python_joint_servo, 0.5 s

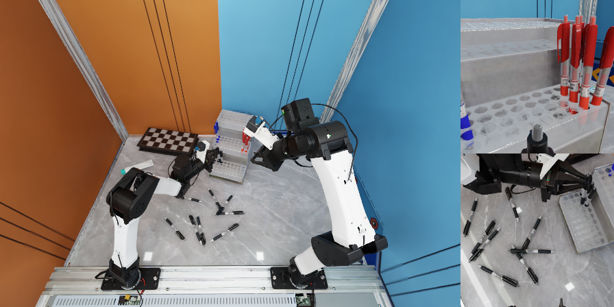R joints 19 87 125 -91 -24 -28, 264 -138 397, 36 56 -74, 83 -56 -3, 27. L joints -27 119 61 64 20 -2, 476 5 180, 69 -72 4, -72 -69 0, 10. Camera -126 -55 878, 65 0 -76, 0 -100 0
right.servo_j([0.334, 1.524, 2.178, -1.588, -0.427, -0.496])
right.gripper.move(0.027)
left.servo_j([-0.465, 2.078, 1.057, 1.123, 0.348, -0.034])
left.gripper.move(0.010)

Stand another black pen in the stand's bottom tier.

right.gripper.move(0.028)
left.servo_j([-0.466, 2.113, 1.058, 1.143, 0.347, -0.028])
left.gripper.move(0.003)
